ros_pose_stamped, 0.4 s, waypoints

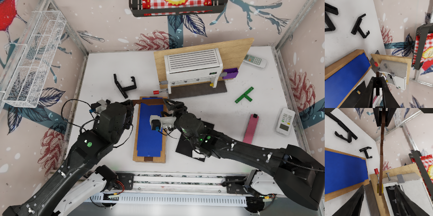R 287 57 190, 73 63 -27, 50 -23 83, 62. L 280 191 239, 84 -10 -54, 50 -26 83, 16. Camera 0 5 853, 39 8 -92, 3 -100 -8
right_pose: {position: {x: 0.2871, y: 0.0567, z: 0.1904}, orientation: {x: 0.508, y: 0.613, z: 0.597, w: 0.099}}
right_gripper: {position: 0.0618}
left_pose: {position: {x: 0.2796, y: 0.1909, z: 0.2391}, orientation: {x: 0.711, y: 0.514, z: 0.354, w: 0.325}}
left_gripper: {position: 0.0159}

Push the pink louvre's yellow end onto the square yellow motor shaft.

right_pose: {position: {x: 0.2658, y: 0.0026, z: 0.1905}, orientation: {x: 0.608, y: 0.577, z: 0.538, w: 0.092}}
right_gripper: {position: 0.0620}
left_pose: {position: {x: 0.2778, y: 0.2006, z: 0.2481}, orientation: {x: 0.699, y: 0.529, z: 0.358, w: 0.320}}
left_gripper: {position: 0.0090}
